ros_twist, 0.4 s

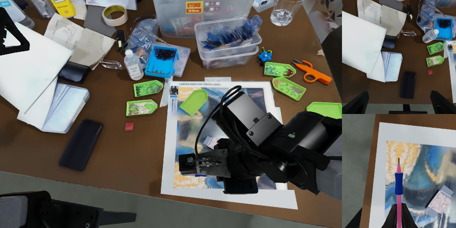R 155 -58 56, -5 32 -94, 98 19 1, 8. L 275 356 294, 44 0 -90, 1 -100 0, 92. Camera 60 -5 540, 42 14 -90, 16 -98 -8

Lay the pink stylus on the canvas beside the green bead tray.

right_twist: {linear: {x: 0.249, y: -0.098, z: 0.017}, angular: {x: 0.07, y: 0.00, z: -1.45}}
right_gripper: {position: 0.000}
left_twist: {linear: {x: 0.000, y: 0.000, z: 0.000}, angular: {x: 0.00, y: 0.00, z: 0.00}}
left_gripper: {position: 0.092}
